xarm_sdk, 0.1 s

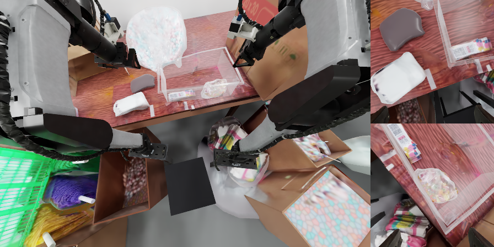R 358 -177 302, 35 39 -85, 92 -34 22, 73. L 273 271 317, 47 -1 -88, -1 -100 1, 93. Camera -83 -16 585, 41 9 -91, 10 -99 -5
right.set_servo_cartesian([358.4, -177.4, 301.6, 165.7, -28.2, 76.7])
right.set_gripper_position(662)
left.set_servo_cartesian([273.1, 270.5, 317.2, 179.5, -28.0, -0.3])
left.set_gripper_position(850)

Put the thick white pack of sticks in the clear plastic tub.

right.set_servo_cartesian([334.2, -204.9, 316.8, 163.9, -28.3, 68.8])
right.set_gripper_position(650)
